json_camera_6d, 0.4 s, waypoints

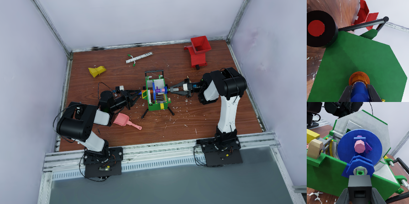R 108 -68 963, -99 10 -2, -10 -99 2, 24. L -81 -47 945, 82 -44 38, -5 -70 -71, 18. Camera 936, -2 -46 -89
{"right": {"position": [0.108, -0.068, 0.963], "rotation": [0.020, -0.023, -1.000, -0.102, -0.995, 0.021], "gripper": 0.024}, "left": {"position": [-0.081, -0.047, 0.945], "rotation": [-0.577, -0.557, 0.597, -0.052, -0.704, -0.708], "gripper": 0.018}}

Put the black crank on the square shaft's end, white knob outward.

{"right": {"position": [0.104, -0.068, 0.965], "rotation": [0.012, -0.034, -0.999, -0.090, -0.995, 0.032], "gripper": 0.000}, "left": {"position": [-0.081, -0.047, 0.946], "rotation": [-0.576, -0.557, 0.598, -0.052, -0.705, -0.707], "gripper": 0.000}}
